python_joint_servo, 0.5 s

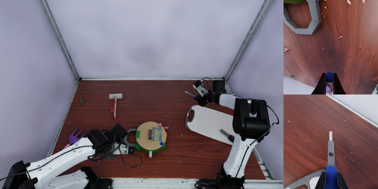R joints -6 113 71 -8 -24 -35, 500 -285 78, 63 34 -70, 58 -81 12, 16. L joints -44 56 36 -59 -17 52, 159 219 92, 34 7 -94, -94 11 -33, 13. Camera -155 47 862, 66 2 -75, 1 -100 -2
right.servo_j([-0.112, 1.974, 1.240, -0.136, -0.418, -0.617])
right.gripper.move(0.016)
left.servo_j([-0.776, 0.981, 0.635, -1.022, -0.294, 0.910])
left.gripper.move(0.013)

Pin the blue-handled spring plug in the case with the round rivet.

right.servo_j([-0.135, 1.742, 1.041, -0.344, -0.583, -0.940])
right.gripper.move(0.000)
left.servo_j([-0.826, 0.914, 0.659, -0.836, -0.204, 0.741])
left.gripper.move(0.000)
